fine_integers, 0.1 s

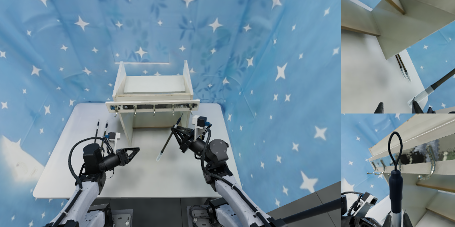R 273 -67 293, 65 74 16, 73 -55 -42, 10. L 259 108 161, 55 -80 -23, -41 -50 76, 28. Camera -120 -27 849, 65 -4 -76, -5 -100 1
27293,-6666,29286,-15670,-3316,-14980,1044,25913,10781,16060,18931,-600,8959,2792

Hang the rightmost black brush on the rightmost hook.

28634,-9024,28210,-16929,-2325,-18447,0,30762,16124,14370,22038,-695,10771,2822
